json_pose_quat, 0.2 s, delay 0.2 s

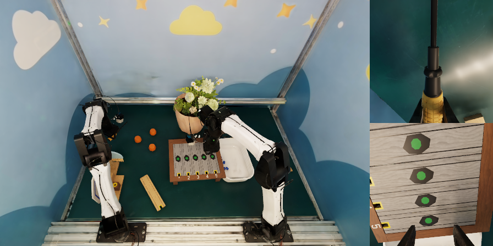R 332 -67 145, 2 10 -99, 100 -3 2, 48. L 459 453 59, 3 -1 -100, -44 -90 0, 19. Camera -125 58 890, 64 -1 -77, 0 -100 2
{"right": {"position": [0.332, -0.067, 0.145], "rotation": [0.027, -0.717, -0.696, -0.043], "gripper": 0.048}, "left": {"position": [0.459, 0.453, 0.059], "rotation": [0.002, 0.974, -0.225, 0.015], "gripper": 0.019}}

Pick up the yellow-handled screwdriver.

{"right": {"position": [0.333, -0.067, 0.145], "rotation": [0.026, -0.717, -0.696, -0.043], "gripper": 0.049}, "left": {"position": [0.456, 0.451, 0.068], "rotation": [0.006, 0.975, -0.221, 0.016], "gripper": 0.000}}
